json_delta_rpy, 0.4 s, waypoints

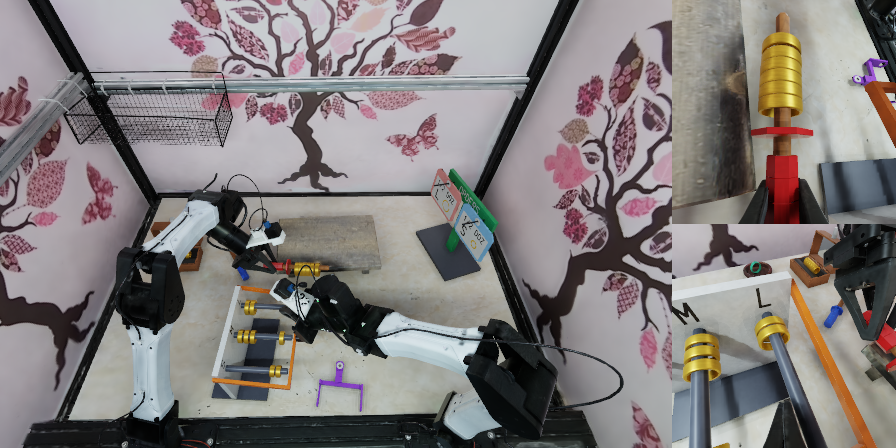R 232 55 153, 35 79 -50, 92 -40 2, 0. L 370 101 133, -23 -70 -68, -97 13 20, 20. Camera -124 -51 889, 64 -2 -77, -2 -100 0

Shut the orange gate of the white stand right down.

{"right": {"position": {"x": -10.2, "y": -14.4, "z": -23.0}, "rotation": {"roll": -6.2, "pitch": 4.5, "yaw": 0.6}}, "left": {"position": {"x": 0.0, "y": 0.1, "z": 0.0}, "rotation": {"roll": 0.1, "pitch": 0.0, "yaw": 0.0}, "grip": 0.00}}
